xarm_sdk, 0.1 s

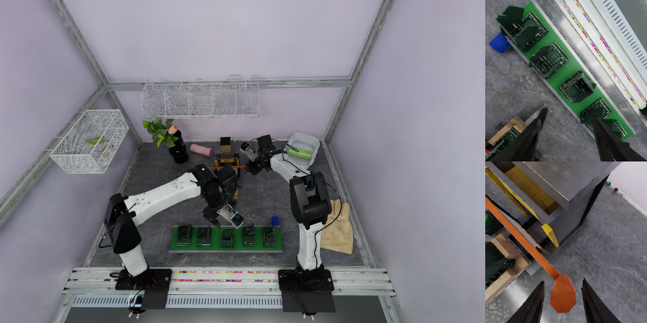R 471 -102 114, 42 46 -78, 74 -67 0, 42. L 182 -3 154, -20 -23 -95, -77 64 1, 67. Camera -128 -87 884, 63 2 -77, 1 -100 -2
right.set_servo_cartesian([470.6, -102.3, 114.2, 179.9, -38.6, 48.1])
right.set_gripper_position(383)
left.set_servo_cartesian([181.7, -3.3, 154.4, 179.6, -17.5, -129.4])
left.set_gripper_position(623)

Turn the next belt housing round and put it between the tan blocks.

right.set_servo_cartesian([471.7, -101.5, 114.8, 180.5, -38.9, 47.6])
right.set_gripper_position(391)
left.set_servo_cartesian([158.4, -2.1, 141.0, 178.5, -14.9, -159.5])
left.set_gripper_position(630)
